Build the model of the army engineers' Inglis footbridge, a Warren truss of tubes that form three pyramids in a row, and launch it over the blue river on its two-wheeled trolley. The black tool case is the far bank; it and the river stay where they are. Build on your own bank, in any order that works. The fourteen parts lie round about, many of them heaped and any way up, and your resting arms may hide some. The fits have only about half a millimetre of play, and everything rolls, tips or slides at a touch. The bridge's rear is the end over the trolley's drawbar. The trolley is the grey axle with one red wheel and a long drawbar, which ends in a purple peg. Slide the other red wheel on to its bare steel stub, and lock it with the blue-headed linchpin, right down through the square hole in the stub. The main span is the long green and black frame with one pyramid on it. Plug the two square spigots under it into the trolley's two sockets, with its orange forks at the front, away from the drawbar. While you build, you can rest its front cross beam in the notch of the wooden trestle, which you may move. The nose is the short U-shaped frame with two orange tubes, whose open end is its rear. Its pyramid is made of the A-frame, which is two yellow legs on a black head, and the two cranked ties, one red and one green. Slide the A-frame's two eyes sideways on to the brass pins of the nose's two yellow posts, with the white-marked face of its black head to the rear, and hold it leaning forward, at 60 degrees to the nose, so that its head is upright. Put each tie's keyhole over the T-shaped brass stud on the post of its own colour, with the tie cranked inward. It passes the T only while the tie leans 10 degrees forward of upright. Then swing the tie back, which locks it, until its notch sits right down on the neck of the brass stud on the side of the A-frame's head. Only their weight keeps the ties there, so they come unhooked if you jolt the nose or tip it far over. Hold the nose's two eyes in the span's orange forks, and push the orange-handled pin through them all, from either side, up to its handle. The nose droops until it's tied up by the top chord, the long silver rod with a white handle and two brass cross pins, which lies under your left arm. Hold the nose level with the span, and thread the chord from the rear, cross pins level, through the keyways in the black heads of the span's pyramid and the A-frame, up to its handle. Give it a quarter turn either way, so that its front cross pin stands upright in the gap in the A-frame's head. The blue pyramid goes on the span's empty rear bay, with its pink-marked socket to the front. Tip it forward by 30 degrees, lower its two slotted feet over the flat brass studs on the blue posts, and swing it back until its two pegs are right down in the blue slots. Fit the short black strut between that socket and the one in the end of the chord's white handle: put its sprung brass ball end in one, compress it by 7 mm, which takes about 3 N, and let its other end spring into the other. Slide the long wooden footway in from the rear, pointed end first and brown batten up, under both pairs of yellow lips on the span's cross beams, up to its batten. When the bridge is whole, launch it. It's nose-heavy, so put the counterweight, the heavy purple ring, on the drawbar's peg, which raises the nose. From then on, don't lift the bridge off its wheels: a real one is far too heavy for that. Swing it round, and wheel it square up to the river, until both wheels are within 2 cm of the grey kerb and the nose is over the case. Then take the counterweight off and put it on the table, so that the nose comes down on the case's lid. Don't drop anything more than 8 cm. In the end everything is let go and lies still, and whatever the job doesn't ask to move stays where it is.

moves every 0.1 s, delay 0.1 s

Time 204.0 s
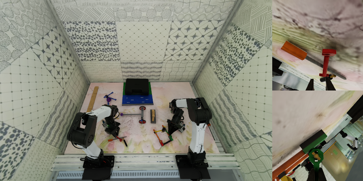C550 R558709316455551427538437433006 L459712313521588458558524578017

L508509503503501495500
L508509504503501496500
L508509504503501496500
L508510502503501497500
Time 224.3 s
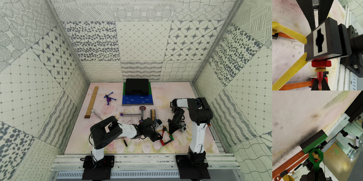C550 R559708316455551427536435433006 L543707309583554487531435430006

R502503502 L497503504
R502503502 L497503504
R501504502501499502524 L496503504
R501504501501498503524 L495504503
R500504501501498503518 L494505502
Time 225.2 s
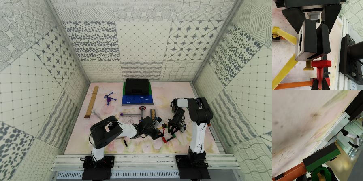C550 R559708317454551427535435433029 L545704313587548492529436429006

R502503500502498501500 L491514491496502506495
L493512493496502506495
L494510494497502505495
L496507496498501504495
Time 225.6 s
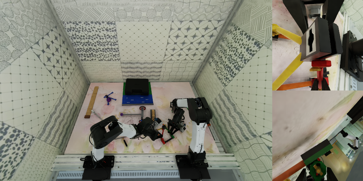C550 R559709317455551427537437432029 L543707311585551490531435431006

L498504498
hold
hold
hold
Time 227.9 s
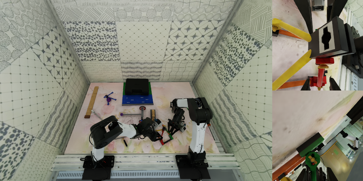C550 R559709317455552427537437432029 L542708310583554488533435432028

L502497501
L502497501
L502497501
L502498501
hold
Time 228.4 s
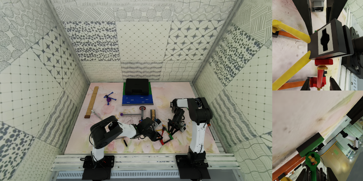C550 R559709317455552427537437432029 L543708311584553489532435431029

hold
hold
hold
hold
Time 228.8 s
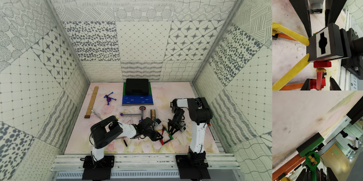C550 R559709317455552427537437432029 L543707311585552489531434431029

L499501499
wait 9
R503496505500502500500
R505494509500503500500
R512488516507501503500
R518482522513497506500
R523484521522487509500
R526488518527478510500
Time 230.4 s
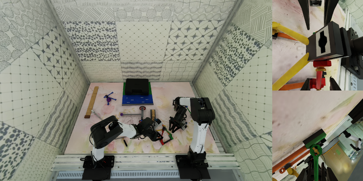C550 R563706323452558434539446425029 L543707310585552489531434431029

R526493511528470511500
R526496509527466511500
R527498510528463510500
R527499512529462509500
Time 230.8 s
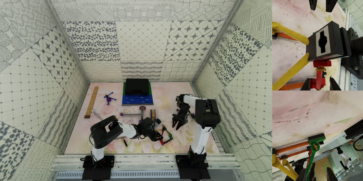C550 R570703324463569438563471429029 L543707310585552489531434431029

R527499514531459508500
R526501516531458507500
R526503515529457505500
R525504515527456503500
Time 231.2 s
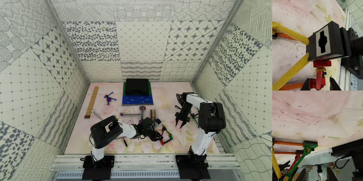C550 R576701327477583449587494451029 L543707310585552489531434431029

R525504516526455501500
R526504519525454500500
R525503520524453498500
R524503521524452496500
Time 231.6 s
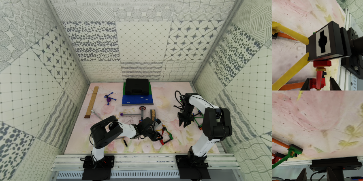C550 R583700328493592463599503488029 L543708310585552489531434431029

R524503522522451494500
R524501524522451492500
R525500527521452489500
R525499528520452487500
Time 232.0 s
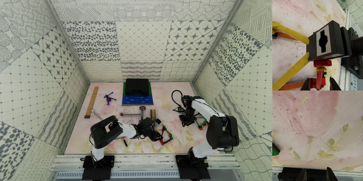C550 R590700329510598480595497532029 L543708310584552489531434431029

R526498529518452484500
R527497531517453482500
R528495532515454478500
R529493533514455475500
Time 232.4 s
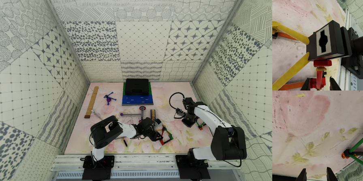C550 R597700331526596501571480567029 L543708310584552489531434431029

R532491534513457472500
R534489535511459469500
R537487537509463466500
R540486539508467463500
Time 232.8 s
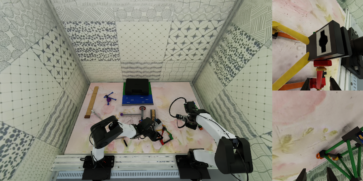C550 R605700334544588520532464588029 L543708310584552489531434431029

R539487539506476467500
R536488538506483471500
R527488536507491480500
R520494531507496487500
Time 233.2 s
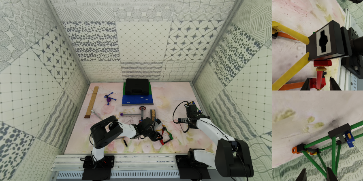C550 R615700339559575530504460592029 L543708310584552489531434431029

R513494524507498492500
R509493519507499494500
R506493516506499495500
R505493514506500496500
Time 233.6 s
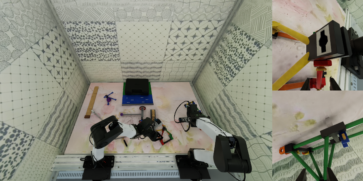C550 R617701342561572532501459591029 L543708310584552489531434431029

R505494513505500496500
R505494513505500496500
R504495512505500497500
R503495510505500498500
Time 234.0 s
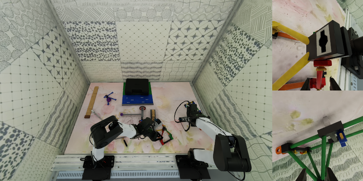C550 R617700343563571533499458591029 L543708310584552489531434431029

R502495508504501499500
R501497505
R501499502
R500498502
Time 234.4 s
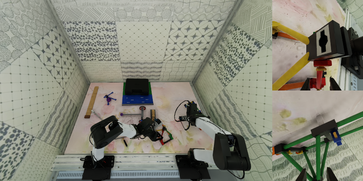C550 R618700345564569535499456590029 L543708310584552489531434431029

R500498501
R500498501
R500498501
R500498501
R499498501
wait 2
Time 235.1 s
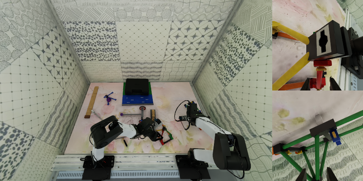C550 R618699345564569535499455589029 L543708310584552489531434431029

hold
hold
hold
hold
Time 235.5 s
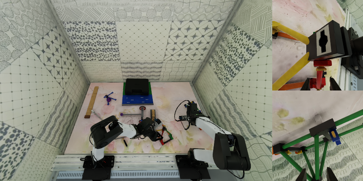C550 R618699345564569535500455589029 L543708310584552489531434431029

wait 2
R504505504
R508510507
R508511508
R507513508
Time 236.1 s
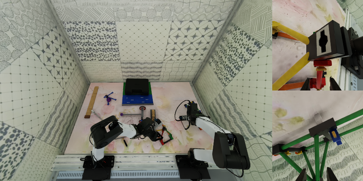C550 R620700346564569534501455589029 L543708310584552489531434431029

R504513508
R504514507
R502513504
R502513503
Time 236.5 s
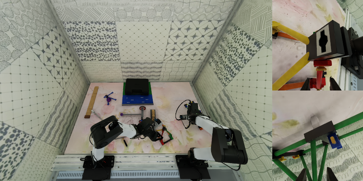C550 R621702348565568535501454589029 L543708310584552489531434431029

R502514502
R503516501
R503516500
R501514499498498501500
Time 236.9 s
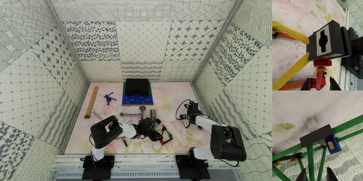C550 R623704350565568535501453588029 L543708310584552489531434431029

R500512498
R499511497498498501500
R499511496498498500500
R499511495497498500500
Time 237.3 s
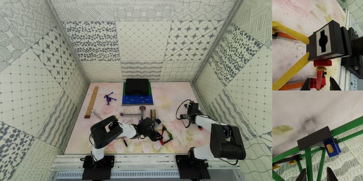C550 R623704350564568536501452588029 L543708310584552489531434431029

R499511495497498500500
R499508497497498501500
R499505499
hold
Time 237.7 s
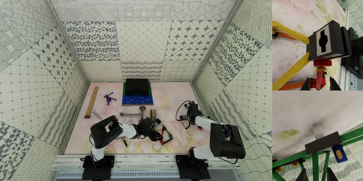C550 R623706349564569535500455589029 L543708310584552489531434431029

hold
hold
hold
hold
R500500499500500500472
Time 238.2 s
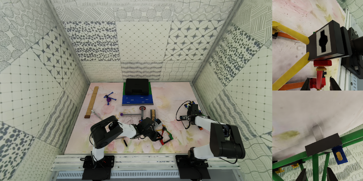C550 R622707349563569535500455589029 L543708310584552489531434431029

R500500499500500500472
R500500499500500500489
R500499500500500500493
R500500499500500500493
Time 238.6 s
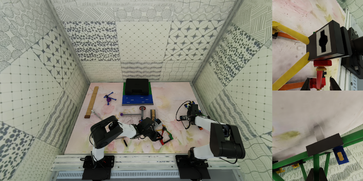C550 R622707349563569535500455589008 L543708310584553489532434431029

R500499500500500500493
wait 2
R500500499
R500500500
R500488502501500499493 L493496501500499501500
R500475504503500499493 L487492502500498501500
R493463504503499499493 L476483509497495502500
R487452507504499498493 L469472518494492502500
R472452508504495497493 L463463535484487504500
R457459505501491496493 L458461546474484507500
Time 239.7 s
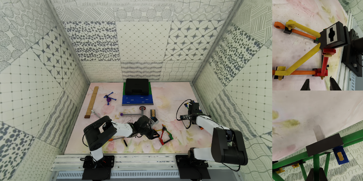C550 R618698350561570538496455589008 L534702317584554494538433437029

R443472500498487494493 L457464550464482508500
R438478497497486493493 L459463548458482507500
R435477499499485492493 L460465538454484505500
R436474501501484491493 L461467533450484503500
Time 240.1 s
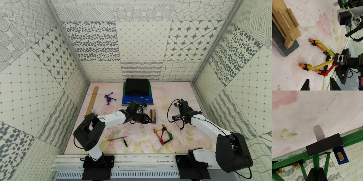C550 R595694349553571546474462589008 L520689339583556497552420470029

R436472503502484490493 L463472531448484500500
R436474503501483489493 L463475530446484499500
R435475503501481489493 L463472531448484496500
R435474504501480490493 L464466534450484493500
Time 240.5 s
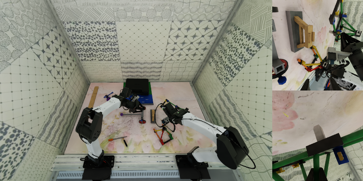C550 R571690350544570557450467580008 L508680357585551491552416517029

R435474504502480490493 L467466530456485492500
R434474505502479490493 L471468526461487491500
R432475505502479489493 L481476512469492493500
R431475505501478489493 L490482504476495494500
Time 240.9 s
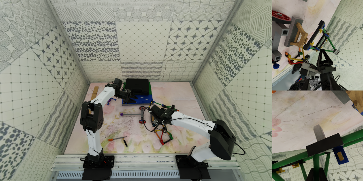C550 R547686350532569564430472565008 L497671370590542491540423549029

R430475506501479489493 L497489496482498496500
R430475505502480490493 L500493494487499497500
R435481504502482491493 L501495495490499497500
R440487503502484491493 L501496497492499498500
